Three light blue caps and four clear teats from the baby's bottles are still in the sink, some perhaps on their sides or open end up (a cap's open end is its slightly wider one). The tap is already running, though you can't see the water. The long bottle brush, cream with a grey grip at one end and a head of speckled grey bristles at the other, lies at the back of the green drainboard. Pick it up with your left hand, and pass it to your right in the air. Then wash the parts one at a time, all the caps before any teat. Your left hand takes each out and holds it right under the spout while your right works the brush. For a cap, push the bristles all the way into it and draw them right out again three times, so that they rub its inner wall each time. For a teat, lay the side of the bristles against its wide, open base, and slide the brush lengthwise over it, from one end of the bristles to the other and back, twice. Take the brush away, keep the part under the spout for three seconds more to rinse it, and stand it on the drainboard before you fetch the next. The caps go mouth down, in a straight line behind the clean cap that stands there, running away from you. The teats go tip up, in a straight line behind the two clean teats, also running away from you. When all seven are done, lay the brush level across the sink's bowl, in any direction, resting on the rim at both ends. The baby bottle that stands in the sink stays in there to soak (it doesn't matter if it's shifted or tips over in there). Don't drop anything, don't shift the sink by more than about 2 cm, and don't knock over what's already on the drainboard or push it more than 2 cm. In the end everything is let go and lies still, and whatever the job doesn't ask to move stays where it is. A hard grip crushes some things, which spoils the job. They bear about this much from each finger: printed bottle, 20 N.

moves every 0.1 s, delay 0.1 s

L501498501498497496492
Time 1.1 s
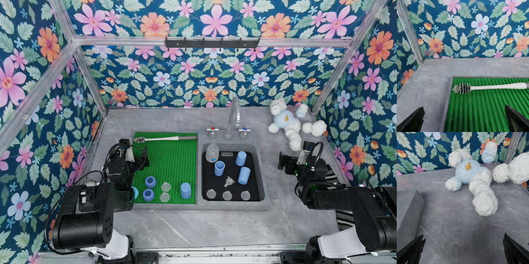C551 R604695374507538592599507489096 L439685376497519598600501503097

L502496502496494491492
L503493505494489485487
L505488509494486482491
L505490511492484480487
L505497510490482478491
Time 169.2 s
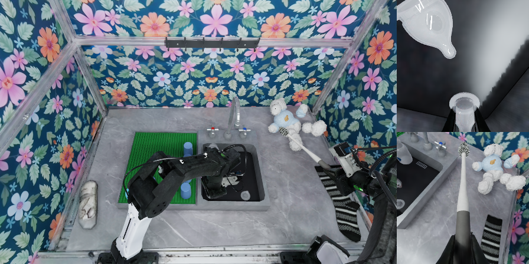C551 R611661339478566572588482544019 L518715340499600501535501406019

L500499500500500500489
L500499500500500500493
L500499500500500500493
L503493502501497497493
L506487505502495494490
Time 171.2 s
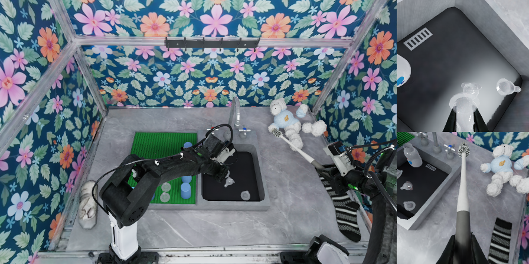C551 R600661337468568566587493549019 L532699358558577527568472433018

R466498487488506513490 L515454524507495473490
R465499486487507513490 L514452524507495473490
R468500487487507512490 L513453522507496474490
R471500488487508513490 L512450524508497473490
R477501491487509512490 L512448523509498474490
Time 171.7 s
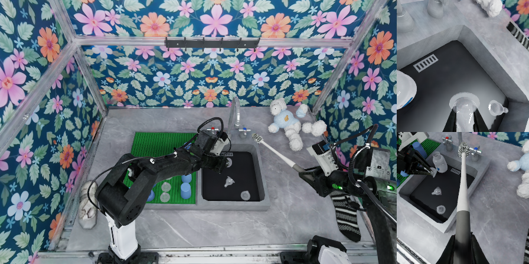C551 R586660333458570558586511550019 L534693365570563533566460437018

R478502492488508511490 L511448523509498474490
R485503496489507509490 L510452520508499477490
R492503499491507507490 L510458515507500481490
R496503502493506506490 L509463512506501484490
R497503502495504504490 L509468511506501487490
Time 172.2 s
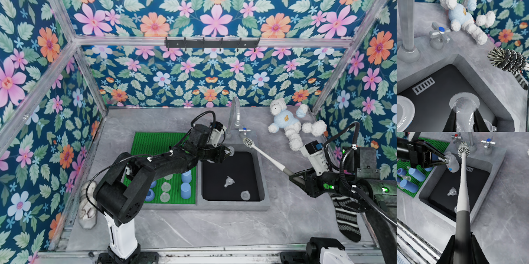C551 R579661331452571551586527543019 L536683372580547538559450437018

R496503502496503504490 L508470511506501488490
R495502502497501504490 L507472512506501489490
R494502502497501504490 L507472513506501489490
R493502503497500504490 L507472514506501489490
R494502502498500503490 L507473512506501490490
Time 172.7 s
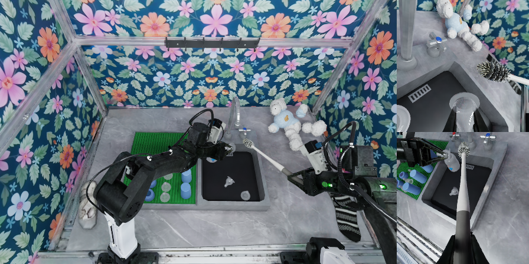C551 R578661331451572549586532540019 L536681373582542539557447437018

R496501502 L507474510506501491490
R497500501 L506476508506501492490
R497500501 L506477508506501493490
R497500501 L505478507505501493490
R498501501 L505478507505501493490
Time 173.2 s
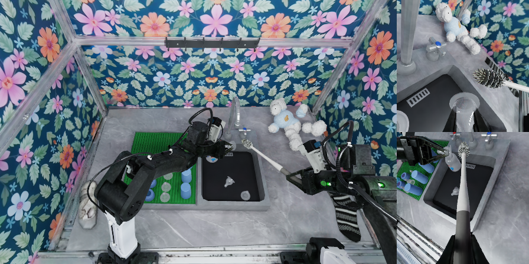C551 R578661332450572548586534539019 L537679374583540539556446437018

R499501501 L504481506505501494490
R499502500 L503486505504501496490
R499502500 L502493502
R500502499 L501498501
hold
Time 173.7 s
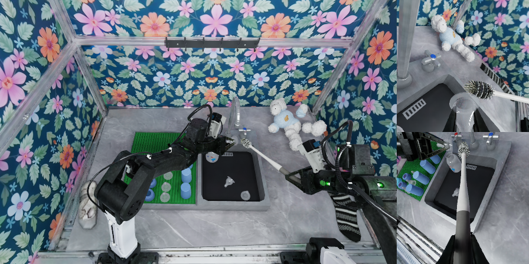C551 R577661332449571548585534540019 L538674376586533540552446434018

L499503500
L499502500
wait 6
R496497499500497500490
R492493499500495501490
R491491499500494501490
R491489498501494500490
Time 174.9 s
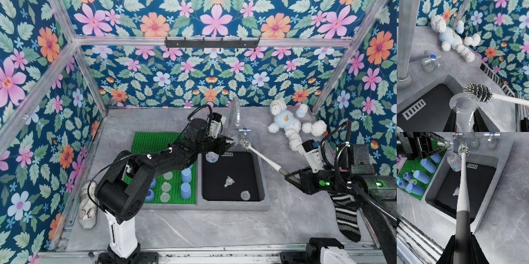C551 R576662332448572546584536540019 L538674376586533540552446434018

R493488499502495500490
R495490499503496500490
R495493505503497500490
R494495512503496500490
R491497521503495500490
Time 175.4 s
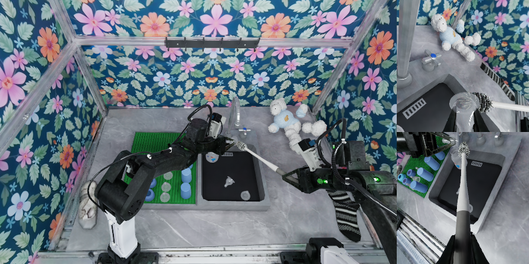C551 R574662332446572543583537543019 L538675376585534540552446434018

R490498528504495500490
R489497530505494500490
R489494530507495500490
R491489523508496500490
R493487518508496500490
